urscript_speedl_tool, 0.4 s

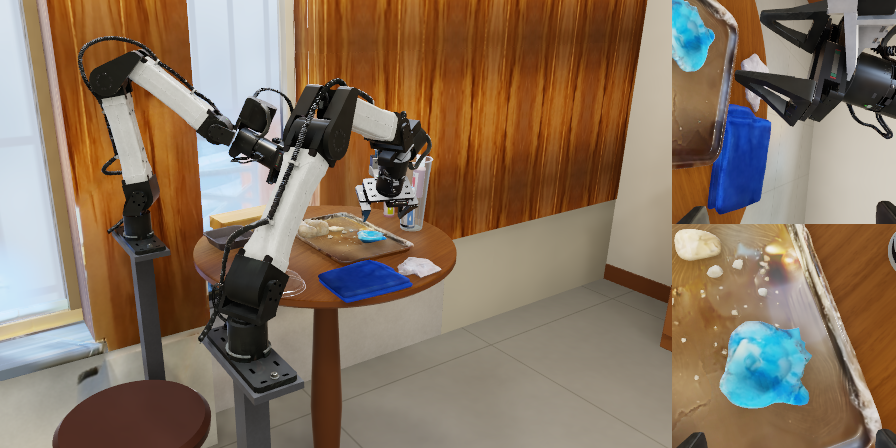R 104 430 1322, -10 86 50, 98 -1 22, 80. L -54 344 1324, 86 39 -34, 32 -91 -26, 81. Camera 518, 0 32 95, 100 0 0

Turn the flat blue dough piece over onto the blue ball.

speedl(in_tool([0.001, 0.000, -0.001, 0.00, -0.01, 0.00]), a=5) # right
rq_move(39) # right
speedl(in_tool([0.013, 0.015, -0.011, -0.16, 0.04, -0.17]), a=5) # left
rq_move(31) # left
